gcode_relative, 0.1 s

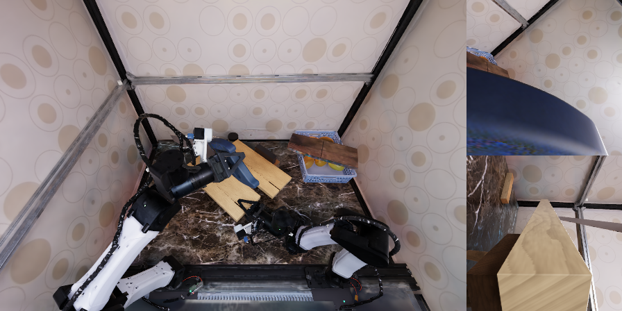R 235 45 171, 62 78 0, -2 2 100, 19. L 217 61 484, 52 -86 -1, -52 -33 79, 28. Camera -121 74 891, 65 0 -76, -1 -100 -1

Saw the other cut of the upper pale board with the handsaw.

T1 G91 G1 X-2.9 Y-13.7 Z-2.0 A-0.5 B0.9 C0.5 S0.0
T2 G91 G1 X0.0 Y0.0 Z0.0 A0.0 B0.0 C0.0 S0.0
